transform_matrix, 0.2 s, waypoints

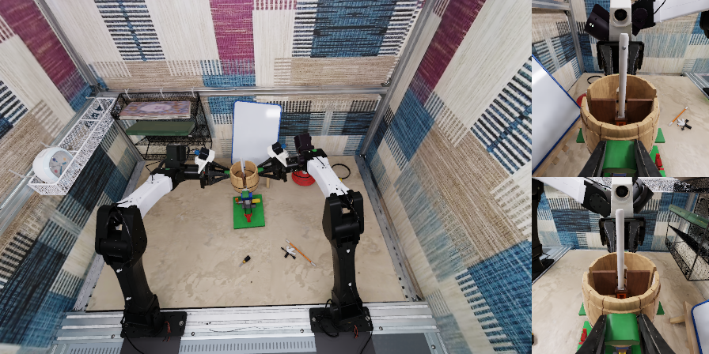R 453 -54 239, -8 98 -15, 100 8 0, 26. L 445 76 240, 6 -99 -16, -100 -6 -1, 26. Camera -107 -65 902, 62 -1 -78, -2 -100 -1
right matrix: -0.014 0.997 -0.081 0.453 0.154 0.083 0.985 -0.054 0.988 0.002 -0.154 0.239; gripper: 0.026
left matrix: -0.001 -0.998 0.062 0.445 -0.157 -0.061 -0.986 0.076 0.988 -0.011 -0.156 0.240; gripper: 0.026

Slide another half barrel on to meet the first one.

right matrix: -0.016 0.997 -0.079 0.454 0.161 0.081 0.984 -0.048 0.987 0.003 -0.162 0.237; gripper: 0.000
left matrix: -0.006 -0.998 0.062 0.445 -0.160 -0.060 -0.985 0.072 0.987 -0.015 -0.159 0.240; gripper: 0.000
